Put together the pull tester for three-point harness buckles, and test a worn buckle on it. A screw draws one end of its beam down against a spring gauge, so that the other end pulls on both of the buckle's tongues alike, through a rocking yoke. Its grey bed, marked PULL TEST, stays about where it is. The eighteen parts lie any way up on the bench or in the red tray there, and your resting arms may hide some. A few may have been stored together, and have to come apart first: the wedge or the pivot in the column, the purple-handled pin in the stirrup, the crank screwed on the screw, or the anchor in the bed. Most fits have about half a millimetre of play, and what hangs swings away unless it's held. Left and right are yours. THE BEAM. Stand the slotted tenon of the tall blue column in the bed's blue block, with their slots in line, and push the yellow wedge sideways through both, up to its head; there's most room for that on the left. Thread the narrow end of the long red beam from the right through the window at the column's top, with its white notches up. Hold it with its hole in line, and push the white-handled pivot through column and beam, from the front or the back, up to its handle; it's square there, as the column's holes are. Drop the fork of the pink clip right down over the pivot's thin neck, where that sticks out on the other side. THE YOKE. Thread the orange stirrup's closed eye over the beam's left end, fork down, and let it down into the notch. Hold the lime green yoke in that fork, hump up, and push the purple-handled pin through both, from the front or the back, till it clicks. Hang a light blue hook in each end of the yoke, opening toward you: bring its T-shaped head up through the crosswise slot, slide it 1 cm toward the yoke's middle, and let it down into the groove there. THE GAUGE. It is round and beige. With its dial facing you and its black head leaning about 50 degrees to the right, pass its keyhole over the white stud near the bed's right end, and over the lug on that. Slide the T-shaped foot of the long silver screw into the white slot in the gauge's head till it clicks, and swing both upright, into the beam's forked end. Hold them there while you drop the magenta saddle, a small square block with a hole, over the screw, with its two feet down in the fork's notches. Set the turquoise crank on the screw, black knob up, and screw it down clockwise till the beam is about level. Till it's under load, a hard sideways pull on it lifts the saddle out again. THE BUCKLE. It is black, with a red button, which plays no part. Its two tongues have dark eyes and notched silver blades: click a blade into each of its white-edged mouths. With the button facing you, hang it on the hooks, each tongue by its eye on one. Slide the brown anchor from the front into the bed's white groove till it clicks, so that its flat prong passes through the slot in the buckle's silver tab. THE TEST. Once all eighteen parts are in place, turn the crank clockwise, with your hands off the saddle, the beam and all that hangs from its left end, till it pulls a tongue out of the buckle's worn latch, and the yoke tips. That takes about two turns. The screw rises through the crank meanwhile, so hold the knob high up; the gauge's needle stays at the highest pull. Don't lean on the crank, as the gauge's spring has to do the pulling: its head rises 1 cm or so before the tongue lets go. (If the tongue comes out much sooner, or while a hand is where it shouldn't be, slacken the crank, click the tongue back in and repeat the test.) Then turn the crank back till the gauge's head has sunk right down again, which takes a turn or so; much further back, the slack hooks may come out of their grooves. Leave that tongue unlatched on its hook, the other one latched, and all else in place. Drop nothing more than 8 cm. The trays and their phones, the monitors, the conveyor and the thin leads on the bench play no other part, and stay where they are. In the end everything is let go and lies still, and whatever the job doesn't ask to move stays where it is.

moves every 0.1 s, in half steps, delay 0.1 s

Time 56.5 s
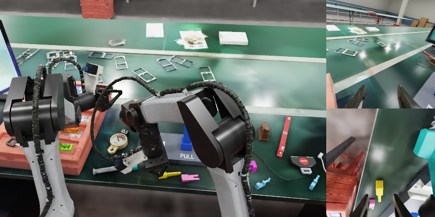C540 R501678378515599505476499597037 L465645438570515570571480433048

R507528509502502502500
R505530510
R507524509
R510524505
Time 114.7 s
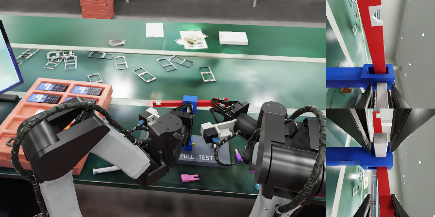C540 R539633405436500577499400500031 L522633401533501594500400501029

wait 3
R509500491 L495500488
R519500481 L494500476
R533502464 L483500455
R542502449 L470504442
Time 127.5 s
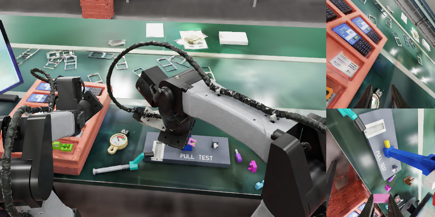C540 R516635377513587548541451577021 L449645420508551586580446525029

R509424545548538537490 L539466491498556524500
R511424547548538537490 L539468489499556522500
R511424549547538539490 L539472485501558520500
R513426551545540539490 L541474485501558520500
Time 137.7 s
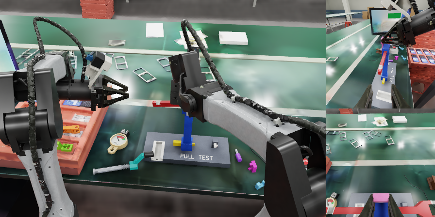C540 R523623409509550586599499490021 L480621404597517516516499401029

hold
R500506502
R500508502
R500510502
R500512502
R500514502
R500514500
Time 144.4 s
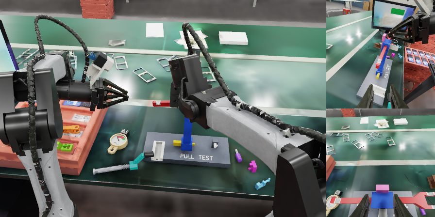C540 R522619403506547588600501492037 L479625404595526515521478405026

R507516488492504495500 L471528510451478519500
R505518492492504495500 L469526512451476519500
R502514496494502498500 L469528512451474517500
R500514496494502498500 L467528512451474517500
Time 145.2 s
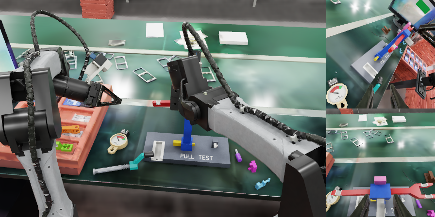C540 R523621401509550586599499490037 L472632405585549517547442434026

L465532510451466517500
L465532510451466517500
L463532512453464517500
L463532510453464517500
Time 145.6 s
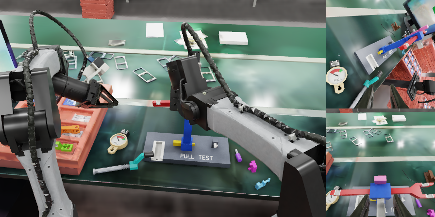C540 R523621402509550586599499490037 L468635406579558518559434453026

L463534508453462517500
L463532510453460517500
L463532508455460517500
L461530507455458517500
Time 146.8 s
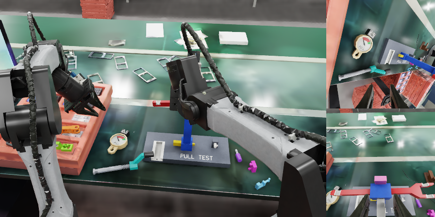C540 R523621402509550586599499490037 L456645408555583514577444532026

L461526507466452522500
L459526507466450522500
L460526505468450522500
L462526505470450522500
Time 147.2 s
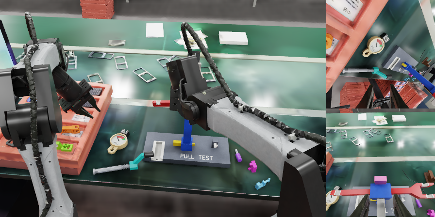C540 R523621402509550586599499490037 L451648409543589512569459559026

L462526505470448522500
L461526507472448524500
L461526507474448524500
L460526505474448524500
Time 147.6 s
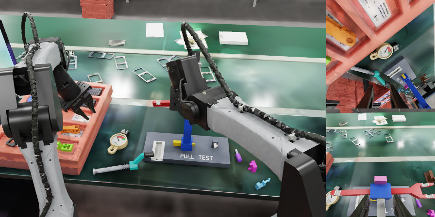C540 R522621402509550586599499490037 L447650409534594509558471576026

L458524505476446524500
L457522507478446527500
L457522507480446527500
L455522507482444527500
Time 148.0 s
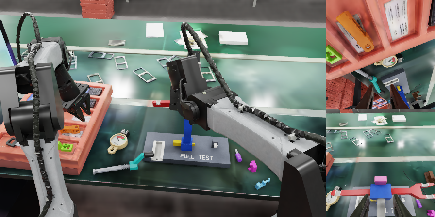C540 R522621402509550586599499490037 L442652410522597506538485591026

L454522505482444527500
L455522507484446527500
L464518506488458523500
L468516504491464521500
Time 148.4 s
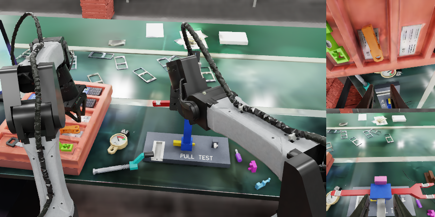C540 R522621402509550586599499490037 L438654411513599504519493598026

L468514504493468520500
L468514506493466522500
L470514506493472520500
L474516506493476518500
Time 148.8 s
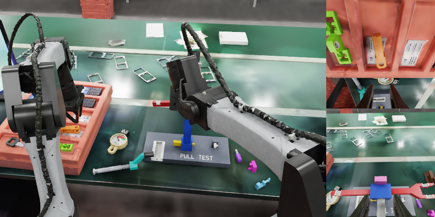C540 R522621402509550586599499490037 L436655411507600502505497600026

L476518506493480516500
L480516505495484514500
L484512503495490512500
L486508503497494510500
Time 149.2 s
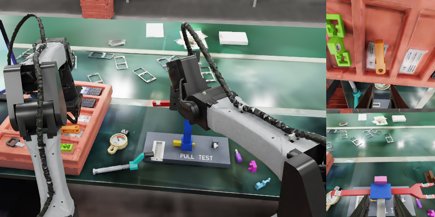C540 R522621402509550586599499490037 L434656412504600501498499600026

L488508501497496510500
L488508501497496508500
L488508501497496508500
L490508501497498508500
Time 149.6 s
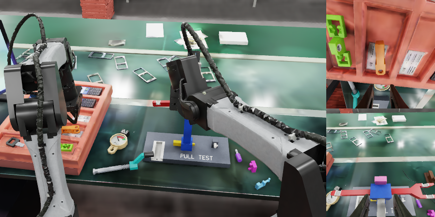C540 R522621402509550586599499490037 L434657412502600500497500600026

L494506502
L496502504
L498500504
hold
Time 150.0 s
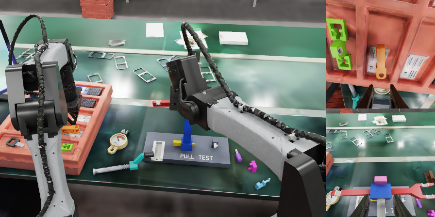C540 R522621402509550586599499490037 L433657412499600499496501600026

hold
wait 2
L500516506504500496500
L499530512506498494500
L501532508506498494500
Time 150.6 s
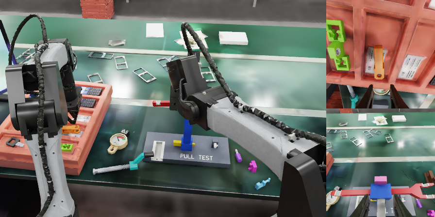C540 R522621402509550586599499490037 L432659414499600502496498600026

L504536494499498492500
L503534486497498492500
L503532482495498492500
L503532482495498492500
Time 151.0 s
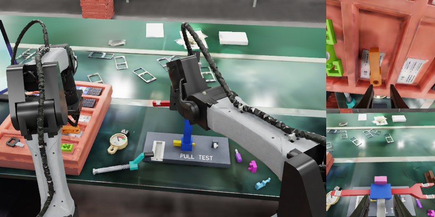C540 R522621402509550586599499490037 L433663413500600502496499600026

L503528488496498494500
L503522492496500494500
L503518490496500494500
L503518490496500494500
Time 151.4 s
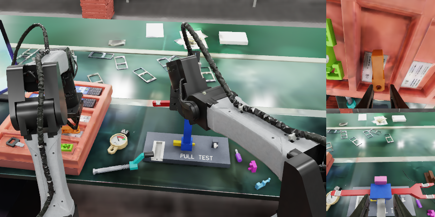C540 R522621402509550586599499490037 L433664413501600501496499600026

L503518490496500494500
L503518490496500494500
L503520492496500494500
L503522492
L505522490
L505524490
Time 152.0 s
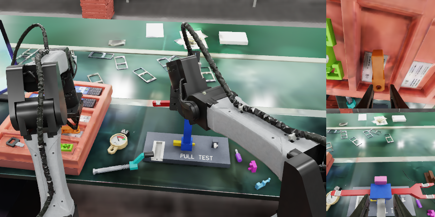C540 R522621402509550586599499490037 L433664413501600502495498600026

L505526488496500496500
L505526488494500496500
L505530488
L505532490496500496500
L505536490494500496500
L505538488494500496500
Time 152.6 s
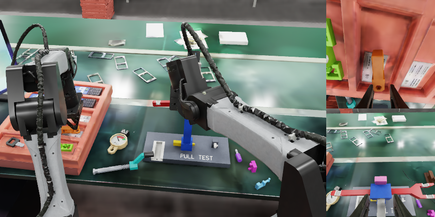C540 R522621402509550586599499490037 L433664413501600502495498600026

L505538488492500495500
L505538488492500495500
L505538488492500495500
L505538488492500495500
L505538488492500495500
L505538488492500495500
L505538488492500495500
L505538488492500495500
L500516494496500498500
L498496500500500500500
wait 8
L498490496498500500500
L501480490
L503474486496500500500
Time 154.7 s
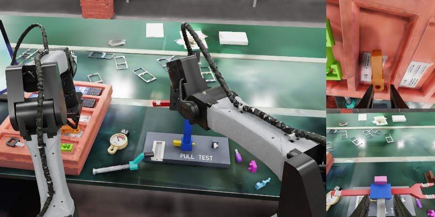C540 R522621402509550586599499490037 L432663414501600504495496600026

L505470480492500499500
L505468484494500500500
L503468490498500500500
L503480486
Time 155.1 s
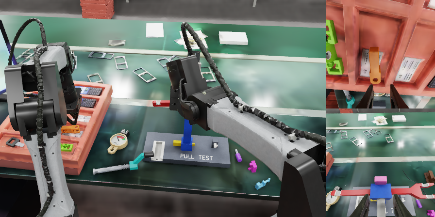C540 R522621402509550586599499490037 L432659415501600505495496600026

L505488482
L505492482
L505492484
L505492484
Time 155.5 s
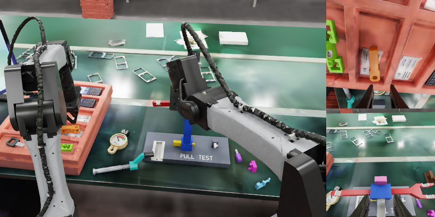C540 R522621402509550586599499490037 L432658414501600504495496600026

L505492484
L505492486
L503492490
L503492492
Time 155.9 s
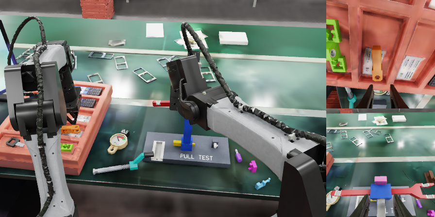C540 R522621402509550586599499490037 L433659413501600502495498600026

L502492496
L502492498
L502492498
L500494500
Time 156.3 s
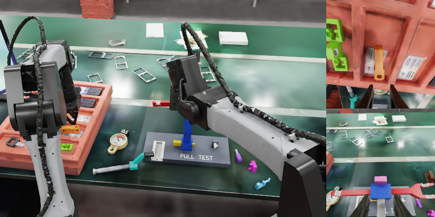C540 R522621402509550586599499490037 L433657413501600502495498600026

hold
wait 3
L500502496496500502500
L501502490494500502500
L503502492494500504500
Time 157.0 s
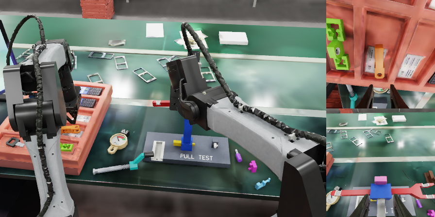C540 R522621402509550586599499490037 L433657412501600502495498600026

L502502498
hold
hold
L498500504
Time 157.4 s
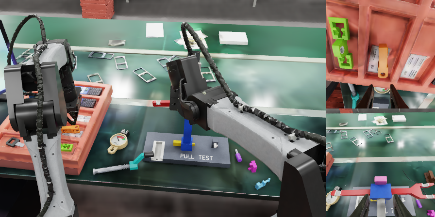C540 R522621402509550586599499490037 L433657411500600500495500600026

L498500504
L498500506
L500502506
L500504504
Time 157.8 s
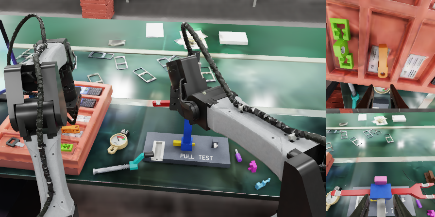C540 R522621402509550586599499490037 L433656412499600501495499600026

L500508500
L500508500
L500508500
L500508500
L500506500
hold
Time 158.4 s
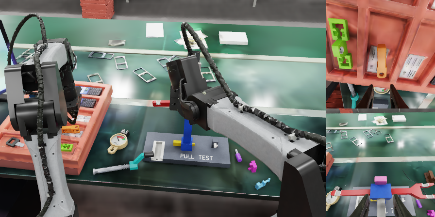C540 R522621402509550586599499490037 L433657412499600500495500600026

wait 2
L499516508504500496500
L499532514506502494500
L499532514506502494500
L502538504503502492500
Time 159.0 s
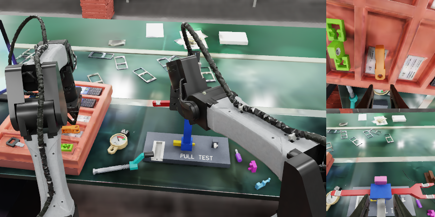C540 R522621402509550586599499490037 L433659413500600501495499600026

L502534498499500492500
L501532492497500492500
L500530496498500494500
L500528496
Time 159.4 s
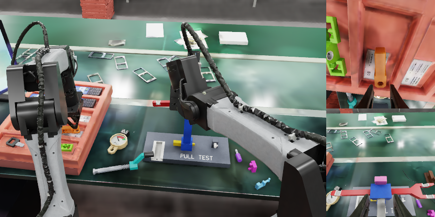C540 R522621402509550586599499490037 L433663412501600499494501600026

L500522498
L500516500
L500510500
L500510500
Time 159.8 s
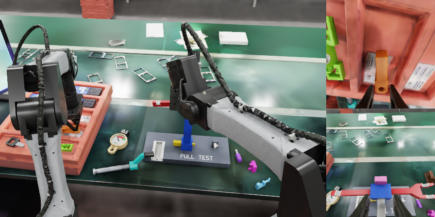C540 R522621402509550586599499490037 L433665412501600500494500600026

L500510498
L500512498
L500512498
L500508500
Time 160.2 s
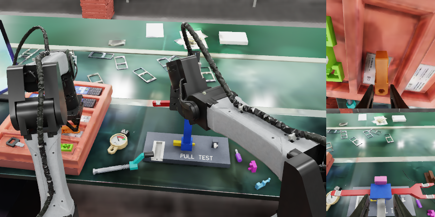C540 R522621402509550586599499490037 L433666412502600500494500600026

L502506502
L502506500
L502506498
L502508500
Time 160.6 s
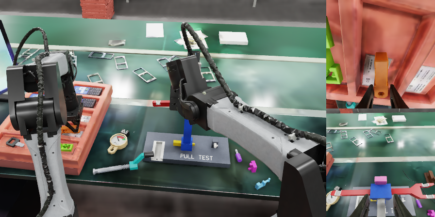C540 R522621402509550586599499490037 L433667412503600500494500600026

L502508504
L502510502
L502512498
L502508498
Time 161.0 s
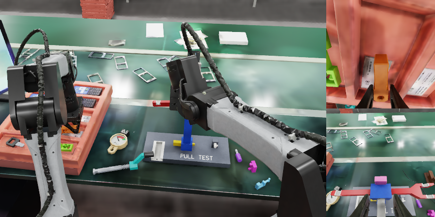C540 R522621402509550586599499490037 L433668412503600500494501600026

hold
hold
hold
hold
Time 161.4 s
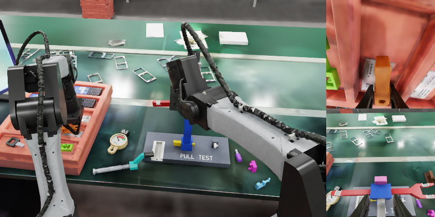C540 R522621402509550586599499490037 L433669412503600500494500600026

hold
L502498500500502500474
L502498500500502500474
L502498500500502500483
L502498500500502500483
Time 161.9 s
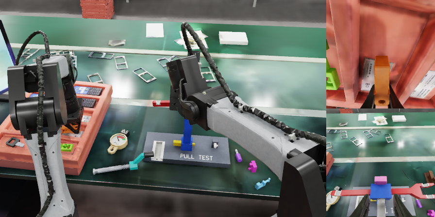C540 R522621402509550586599499490037 L433669412503600500495500600018

L502498500500500500483
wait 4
R486500499500484500500 L500490498
R472500500500468500500 L500482498
R462500495500454500500 L501464490496500500490
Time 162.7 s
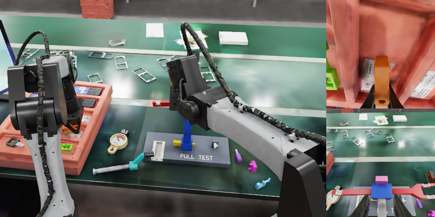C540 R520621402505551586600499495037 L433669412503600499495501600018

R459496491502444502500 L501444482492500499490
R467490484506442502500 L498434494498500500490
R471486480508438503500 L498436504504500500490
R477488478510444503500 L502456506508506505490
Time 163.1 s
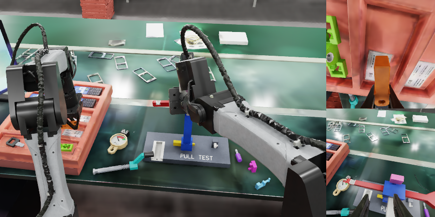C540 R517622400483551584598500519037 L433662412503600499495501600018

R479488481510452503500 L505470508512514507490
R479490481510458503500 L509478511513520509490
R481490481510460503500 L509478515517524513490
R486490475512454503500 L515472517525532518490
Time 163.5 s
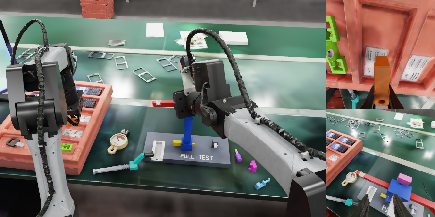C540 R516622398466549581593501538037 L435661413503600501502499600018

R490490469514448505500 L517468519531538522490
R493492459518442507500 L521464521534542526490
R491490453521438509500 L522460528538544527490
R492490447525436512500 L520462529538544529490
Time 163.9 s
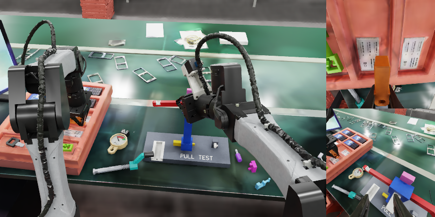C540 R518623394447543573581501559037 L441659413496599512525489596018

R492486443529434514500 L518464529538544531490
R500486438531436516500 L516464531540544531490
R508486434533438520500 L514462533542544533490
R524494440531450520500 L512460535544542533490
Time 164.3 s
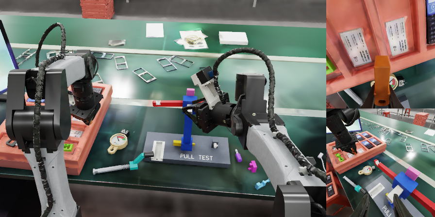C540 R523623388428531563566500575037 L446659413489596526548482586018

R536502446529462522500 L513456539546542533490
R539512461519476517500 L513454541546540535490
R540518473509488515500 L513452543548538535490
R521510481505490510500 L513450543550536535490
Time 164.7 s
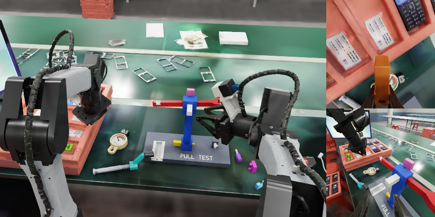C540 R531626384423521560561499579037 L450658414485590542568479570018

R507506482503492508500 L513446541550536535490
R495502486502490506500 L515442543552534538490
R495502488502492504500 L517436543554532538490
R495502488500494504500 L519432541556530536490
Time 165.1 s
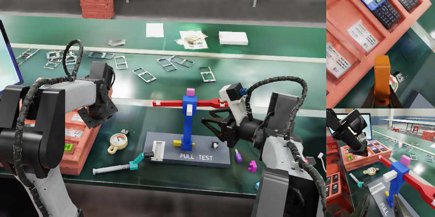C540 R531626384422519559560498580037 L453657415482581556582480554018

R497502490500494504500 L519428539558528536490
R497504490 L521422540562526534490
R498502494 L525416538564526534490
R500504496 L530410534566524533490
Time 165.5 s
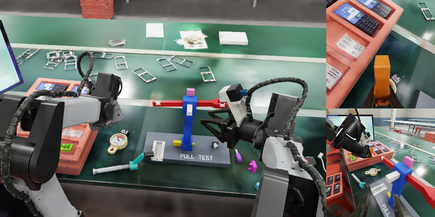C540 R531626382420517557558499582037 L459656416482565574593487533018

L534400530568522529490
L538394525572520525490
L541388521575518521490
L547382511577518517490
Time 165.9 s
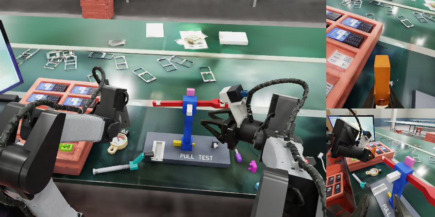C540 R531626382420517557558499582037 L465652417487548587598494519018

L552376506577516511490
L561374494578518503490
L567376487576520497490
L569400483565520492490
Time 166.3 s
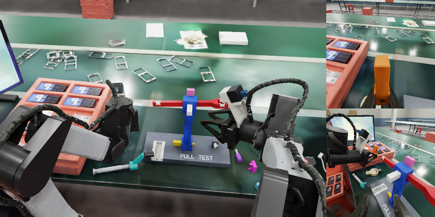C540 R531626382420517557558499582037 L475644415497523597600497503018

L565424480553518492490
L543436487539512491490
L531452488529508490490
L527462490523506492490
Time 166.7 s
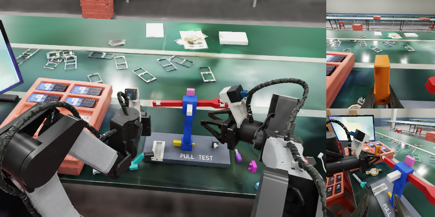C540 R531626382419517557558499582037 L486641412508509599600497492018

L523476490517506493490
L519478491517502493490
L510468497519496489490
L512468499519494489490
